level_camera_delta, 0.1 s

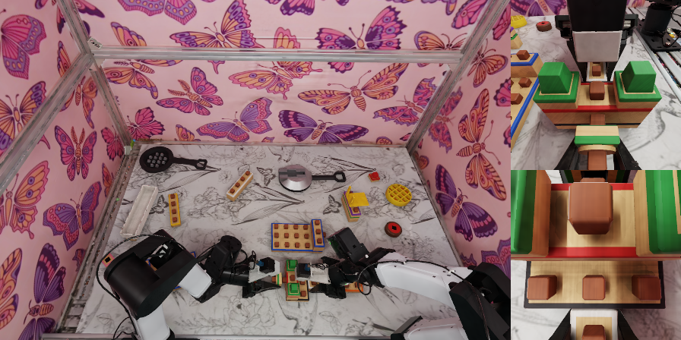R 178 864 289, -53 85 3, 2 -3 100, 31. L 71 838 291, 92 39 0, -2 4 -100, 30. Camera 879, 1 77 64, 100 -1 0

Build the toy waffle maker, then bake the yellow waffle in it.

R500500500500500500485 L504500501499499500486
